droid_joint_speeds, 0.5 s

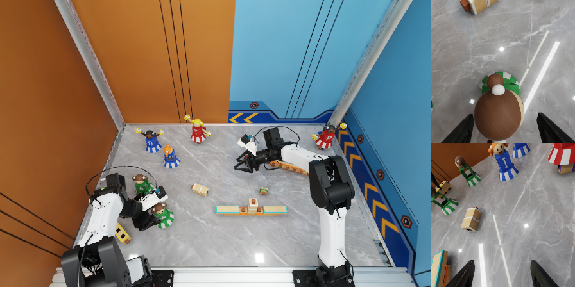R joints 16 125 89 -24 -56 -29, 431 -36 88, 4 87 -48, 89 -25 -39, 64. L joints 19 71 43 -59 30 78, 208 288 82, 20 -46 -86, -87 -49 6, 71. Camera -122 63 883, 64 0 -77, 0 -100 0

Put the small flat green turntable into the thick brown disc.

[0.02, -0.01, 0.16, -0.45, 0.34, 0.45, 0.32, 0.24, 0.01, 0.31, -0.39, 0.00, 0.25, 0.24]
